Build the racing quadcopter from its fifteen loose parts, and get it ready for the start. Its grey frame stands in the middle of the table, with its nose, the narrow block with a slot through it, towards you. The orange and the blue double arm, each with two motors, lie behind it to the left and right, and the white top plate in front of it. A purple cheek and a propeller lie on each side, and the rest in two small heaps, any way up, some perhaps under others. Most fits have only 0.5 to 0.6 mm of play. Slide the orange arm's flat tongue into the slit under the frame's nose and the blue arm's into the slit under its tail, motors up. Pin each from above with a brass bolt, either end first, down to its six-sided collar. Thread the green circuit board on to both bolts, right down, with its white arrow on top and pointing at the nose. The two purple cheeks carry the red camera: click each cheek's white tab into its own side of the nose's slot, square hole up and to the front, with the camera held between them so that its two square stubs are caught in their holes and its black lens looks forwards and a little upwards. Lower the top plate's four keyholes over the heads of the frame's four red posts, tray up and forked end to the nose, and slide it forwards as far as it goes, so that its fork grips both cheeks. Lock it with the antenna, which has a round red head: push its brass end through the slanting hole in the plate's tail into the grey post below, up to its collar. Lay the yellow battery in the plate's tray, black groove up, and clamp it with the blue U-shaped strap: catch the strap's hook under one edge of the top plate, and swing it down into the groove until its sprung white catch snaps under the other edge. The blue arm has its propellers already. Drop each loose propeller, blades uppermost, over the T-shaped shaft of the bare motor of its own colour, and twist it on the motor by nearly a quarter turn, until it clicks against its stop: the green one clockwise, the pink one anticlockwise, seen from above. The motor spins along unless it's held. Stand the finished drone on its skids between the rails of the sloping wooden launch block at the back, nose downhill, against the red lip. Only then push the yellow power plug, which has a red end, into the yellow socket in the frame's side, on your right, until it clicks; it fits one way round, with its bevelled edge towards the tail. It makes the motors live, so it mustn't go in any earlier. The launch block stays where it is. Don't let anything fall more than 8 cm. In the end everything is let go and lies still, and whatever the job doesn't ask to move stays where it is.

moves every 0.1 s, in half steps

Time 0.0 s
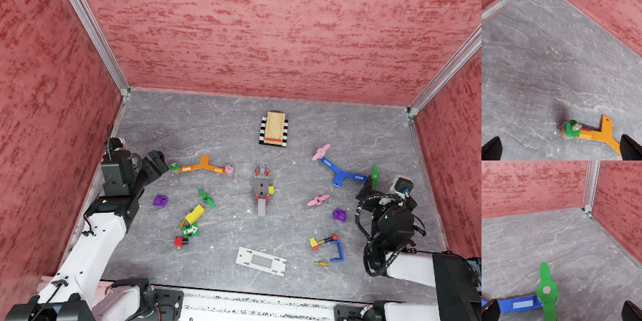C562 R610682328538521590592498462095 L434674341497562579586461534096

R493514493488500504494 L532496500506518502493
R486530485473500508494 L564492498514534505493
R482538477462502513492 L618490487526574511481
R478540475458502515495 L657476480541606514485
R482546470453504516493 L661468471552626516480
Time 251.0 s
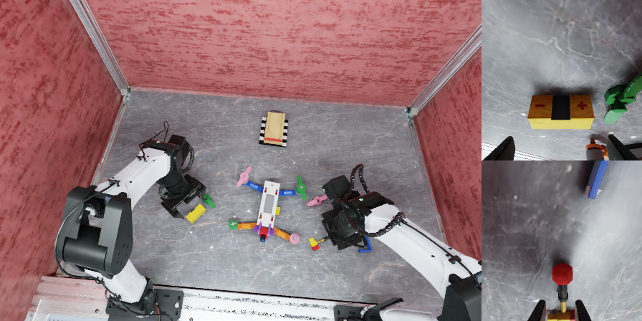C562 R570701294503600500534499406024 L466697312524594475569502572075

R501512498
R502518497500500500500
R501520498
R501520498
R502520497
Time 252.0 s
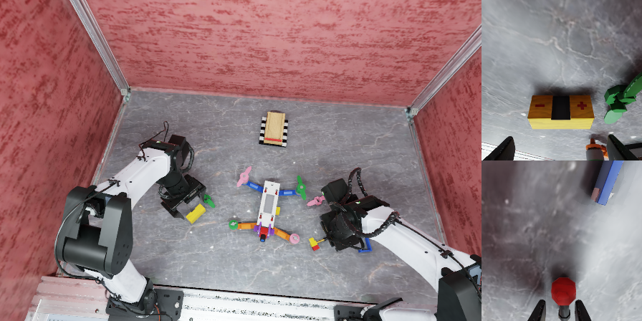C562 R570705294502600501534500406024 L466697312524594475569502572075

R502504494
R502504494
R502502494
hold
hold
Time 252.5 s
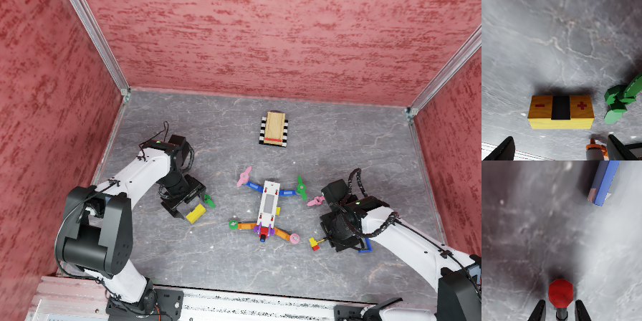C562 R570706294503600501534500406024 L466697312524594475569502572075

R501500498498500499476
R500500500498500499476
R500500500498500499491
R500500500498500499493
R500500500498500499493
R500500500498500499493
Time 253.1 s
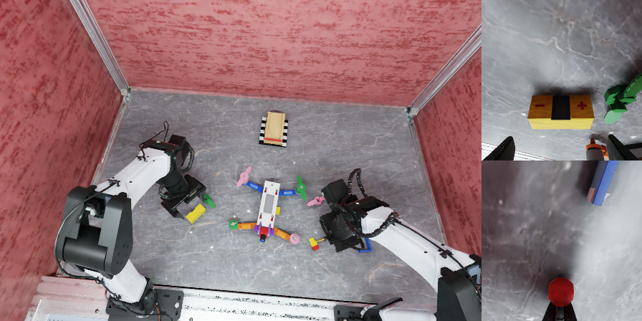C562 R570706294503600500534499406007 L466697312524594475569502572075

hold
hold
hold
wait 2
R504478491497500498493
R507458483493500495493
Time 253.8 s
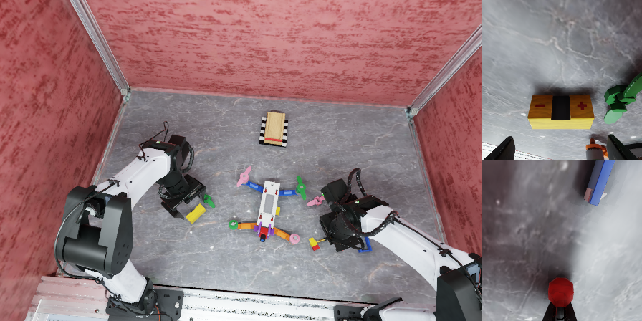C562 R571705293504600498534497406007 L466697312524594475569502572075

R515424489496498488493
R520396499504498481493
R499362558531478466493
R474344604552458453493
R430348632572436445493
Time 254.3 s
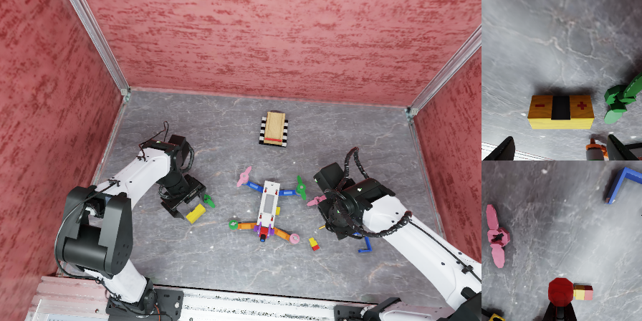C562 R565683303516598515546506411007 L466697312524594475569502572075

R408366640581424439493
R402402617576422436493
R400418609577424439493
R412428599573436448493
R418430594570444456493
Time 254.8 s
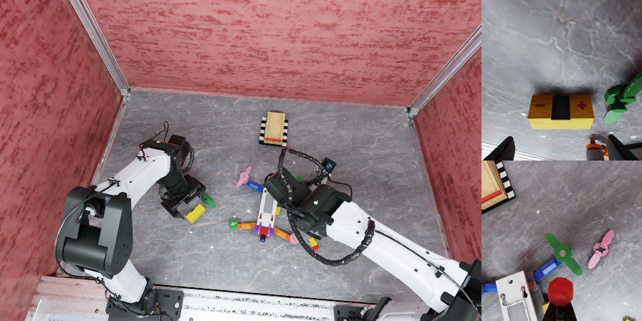C562 R544671319524576561586512450007 L466697312524594475569502572075

R430442587562454463493
R434454581557462467493
R435470576549470475493
R433480573545476485493
R443510565534486490493
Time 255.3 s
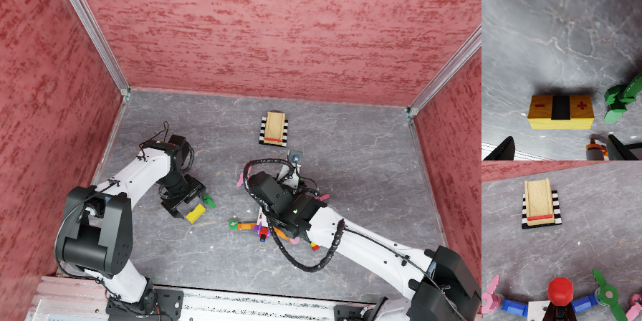C562 R532672331519556580597503475007 L466697312524594475569502572075

R454536556525492493493
R472540537517496493493
R488534521513498495493
R495502514514500500493
R493478514517502504493
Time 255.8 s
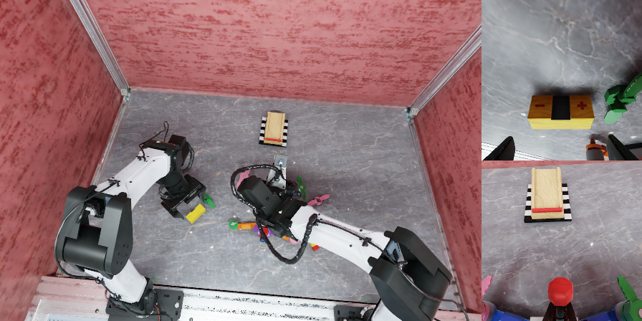C562 R529683335520554582598497479007 L466697312524594475569502572075

R494480513514502505493
R495480511512502504493
R496480509512502504493
R496480509512502504493
R497482508510502502493
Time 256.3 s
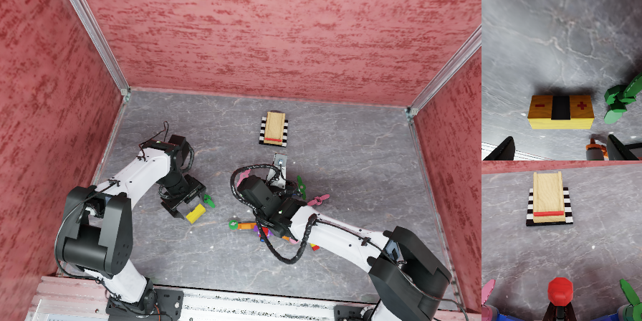C562 R528682336520552583598498478007 L466697312524594475569502572075

R498484506509502501493
R498488503
R497492501
R498496499
hold
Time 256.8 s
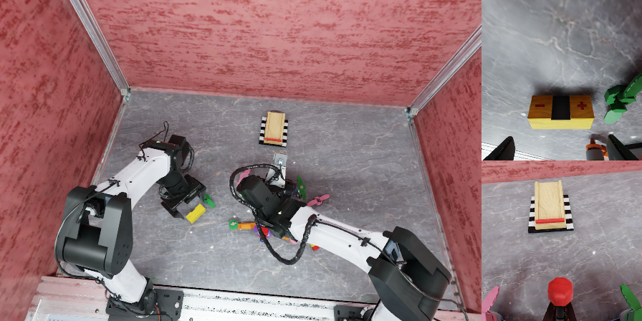C562 R528680336520549585597499477007 L466697312524594475569502572075

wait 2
R498504496497498501493
R497508491493496500493
R494512488490494500493
R494512488490492500493
R495512489492494502493
R494510491492494502493
R493506493493494503493
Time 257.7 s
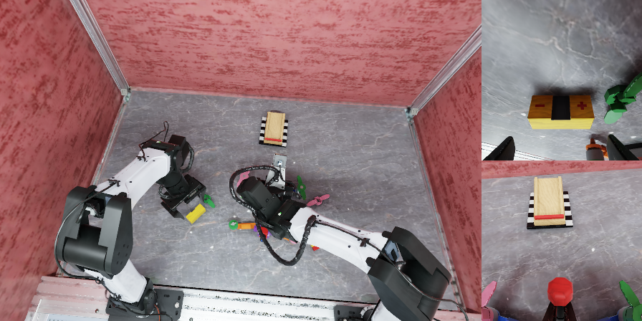C562 R528682336520550584598498478007 L466697312524594475569502572075

R492504494493494503493
R493504493493494503493
R495502494493496503493
R498500496
R498496499
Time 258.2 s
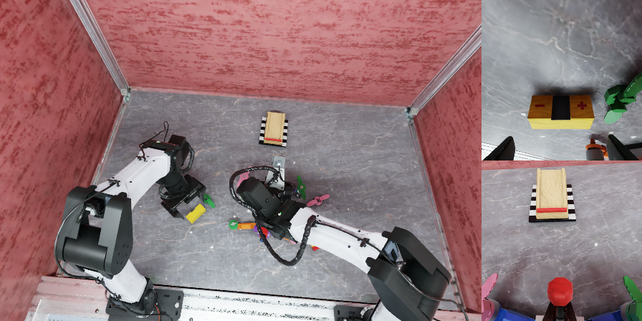C562 R527683335518553583598497480007 L466697312524594475569502572075

R499492502
R499492502
R499492502
R499492502
R500492500
R501494503
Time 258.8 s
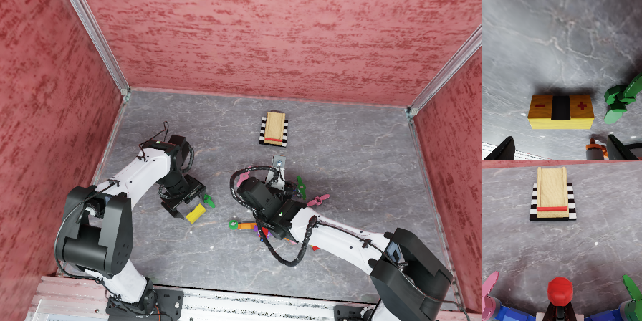C562 R527683334517554583598497481007 L466697312524594475569502572075

R499494504
R499494504
R499494504
R502490508505502503493
R505486511504504505493
R503492507504504505493
R498496503504502505493
hold
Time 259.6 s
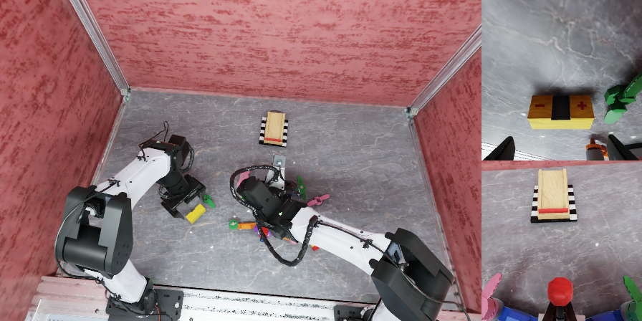C562 R527682335517553583598499481007 L466697312524594475569502572075

hold
hold
hold
R503502502
R508504503503504502493
R509504501
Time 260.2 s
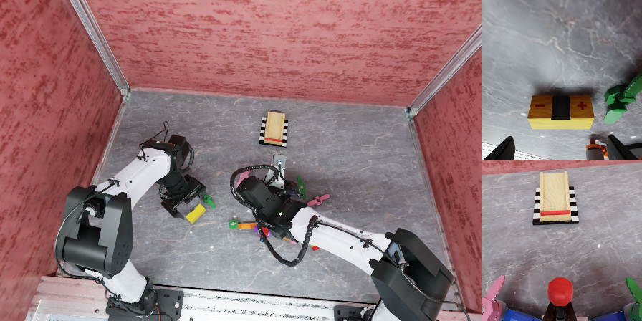C562 R527681335516553584598501480007 L466697312524594475569502572075

R510506500
R510508500
R510508500
R510508500
R510508500
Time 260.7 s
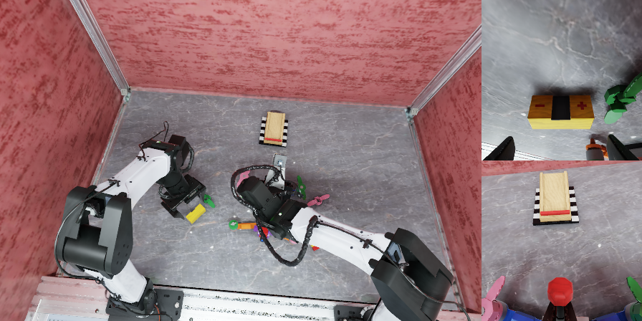C562 R527682335516553584598501480007 L466697312524594475569502572075

R510506500
R509502501
R506500502
R503498502
hold
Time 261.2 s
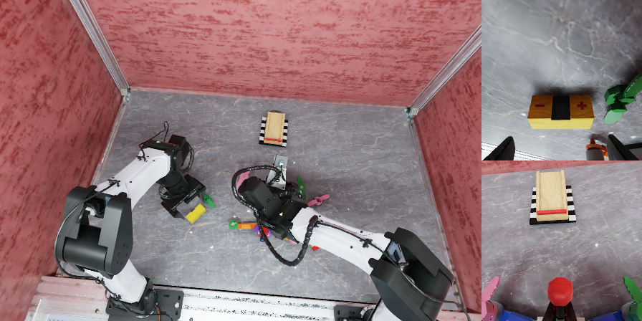C562 R528682335517552583598501479007 L466697312524594475569502572075

hold
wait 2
R497502498
R493504495
R493508495
R492510494502498501493
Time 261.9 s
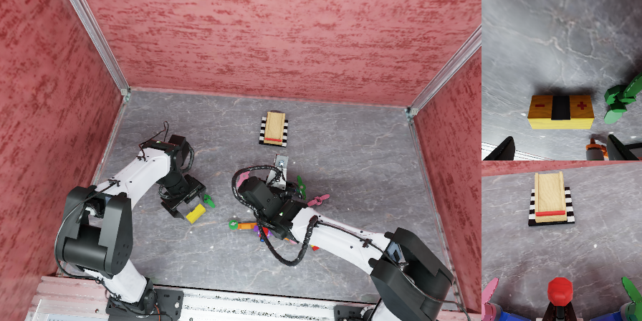C562 R528682335518552584598501478007 L466697312524594475569502572075

R493514493
R494520491
R494520491
R491520492
R491522489
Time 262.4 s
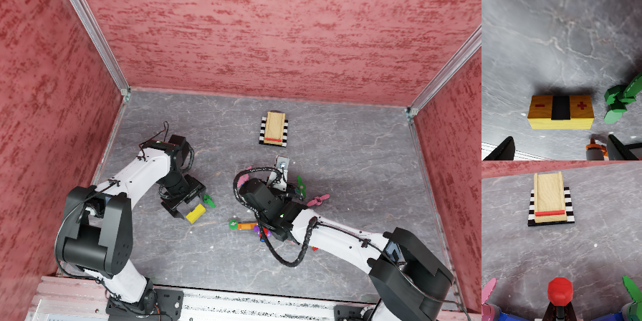C562 R528683335518551584598503478007 L466697312524594475569502572075

R489526488
R490528486
R490532486
R490534486495498497493
R491538484493496495493
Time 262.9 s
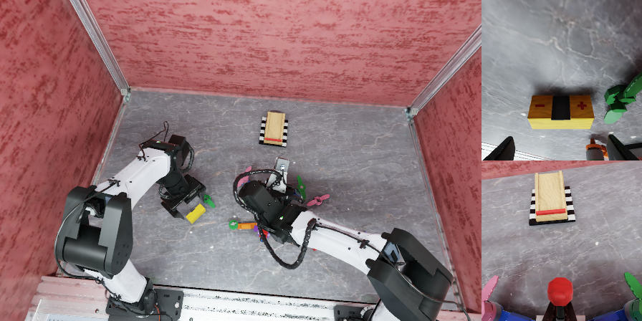C562 R528684334517550585597504478007 L466697312524594475569502572075

R493538485493496493493
R493536485493496493493
R493534485493496493493
R494532488493496493493
R494530488493496493493
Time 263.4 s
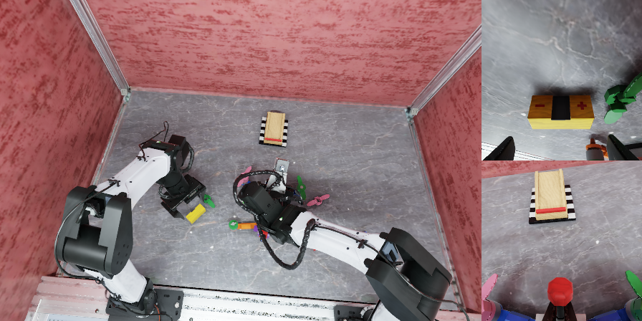C562 R528685334517550585597504478007 L466697312524594475569502572075

R494530488493496493493
R495526489495498494493
R498518492495498497493
R501508496
R499504497
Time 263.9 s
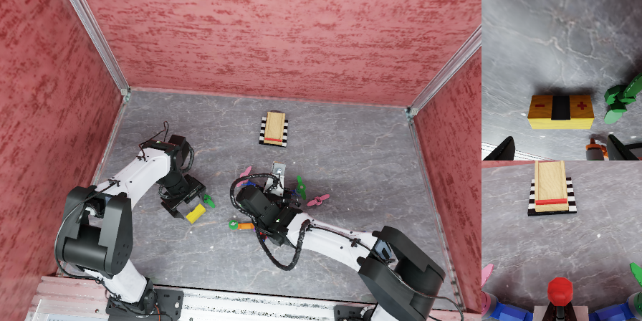C562 R527688333518551584598501479007 L466697312524594475569502572075

R499504497
R499504497
R499504497
R499504497
R501504498
R499504497
R499504497
R499504497
hold
R501502498
R500498500500500500493
R500500500500500500523
R500500500500500500523
R500498500500500500518
R497494505
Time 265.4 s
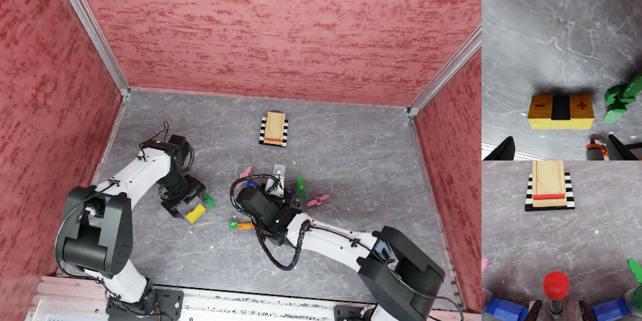C562 R528689332518553583598499479029 L466697312524594475569502572075

R495492507505502503500
R495490507507502505500
R497480498505502503500
R500470490503502502500
R498454482
R502440477
